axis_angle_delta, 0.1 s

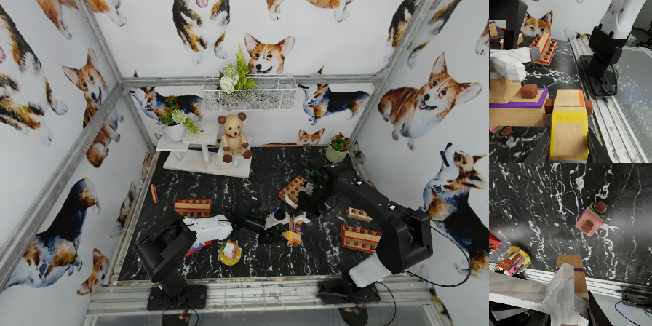R 232 -150 154, -15 38 -91, -23 -91 -34, 31. L 160 -81 137, -25 -90 -37, -96 18 21, 31. Camera -130 71 884, 65 -2 -76, -3 -100 0

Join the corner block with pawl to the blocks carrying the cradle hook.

right position: -0.3 -0.1 0.0; rotation: -0.06 1.00 0.03 0.8; gripper: 0.0
left position: 0.7 0.0 0.0; rotation: 0.20 -0.37 0.91 1.8; gripper: 0.0
